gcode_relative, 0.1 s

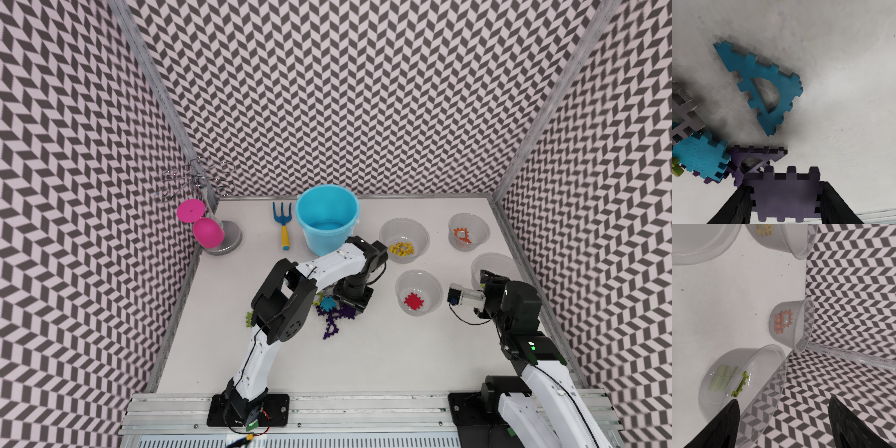R 276 -319 157, 87 -8 -48, 48 -3 87, 64. L 252 42 49, -18 10 -98, -45 -89 -1, 48. Camera -103 74 892, 63 1 -78, 0 -100 -1

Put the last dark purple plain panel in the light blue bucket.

T1 G91 G1 X0.0 Y0.0 Z0.0 A0.0 B0.0 C0.0 S63.7
T2 G91 G1 X-0.2 Y-0.5 Z0.6 A0.0 B0.0 C0.0 S31.7
